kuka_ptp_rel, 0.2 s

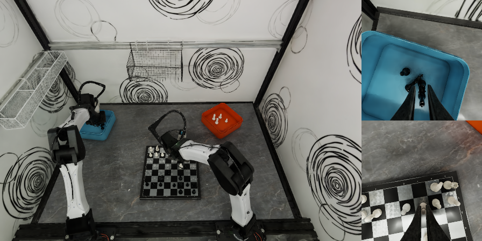R joints 43 112 72 -32 24 50, 349 -69 45, 49 -9 -87, -19 -98 0, 8. L joints 10 139 115 -36 1 0, 582 399 48, 49 8 -87, 16 -99 0, 23. Camera -135 -55 896, 64 -2 -77, -2 -100 0

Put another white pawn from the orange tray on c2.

R: PTP_REL {A1 0.04, A2 0.03, A3 -0.07, A4 0.01, A5 0.01, A6 0.04}
R: GRIP(4.1)
L: PTP_REL {A1 0.01, A2 -0.23, A3 -0.24, A4 -0.07, A5 0.23, A6 0.13}
L: GRIP(23.2)
